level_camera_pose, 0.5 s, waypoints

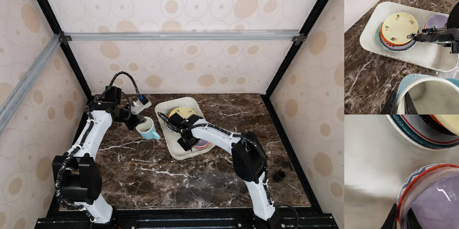R 101 827 475, 17 95 28, 76 -31 57, 14. L -125 678 512, 59 71 38, 55 -1 -83, 13. Camera 894, 1 78 62, 100 -1 0
R525707369517595528576469557014 L469670378559571538555499417013

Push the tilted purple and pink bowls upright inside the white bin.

R525706369516594529576470557000 L469669378559571538555499417000
